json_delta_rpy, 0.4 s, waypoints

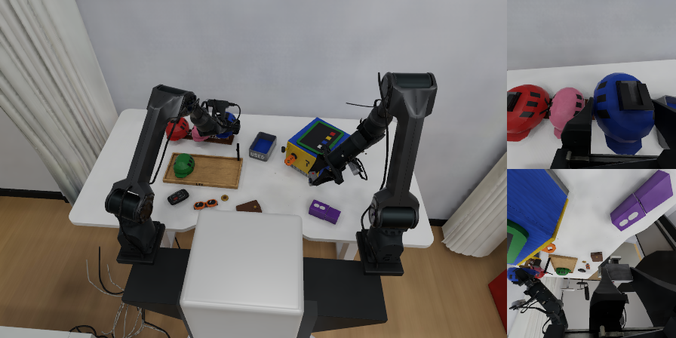R 245 -167 148, -13 62 -77, -97 -22 -2, 38. L 547 150 89, 78 -11 -62, -13 -99 2, 87. Camera -478 -11 983, 67 3 -74, 5 -100 0

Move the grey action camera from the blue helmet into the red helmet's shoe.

{"right": {"position": {"x": -0.5, "y": 0.1, "z": 0.1}, "rotation": {"roll": -0.2, "pitch": 0.3, "yaw": -0.4}, "grip": 0.00}, "left": {"position": {"x": 0.3, "y": -3.4, "z": -19.7}, "rotation": {"roll": -0.1, "pitch": -0.3, "yaw": -0.3}, "grip": 0.46}}
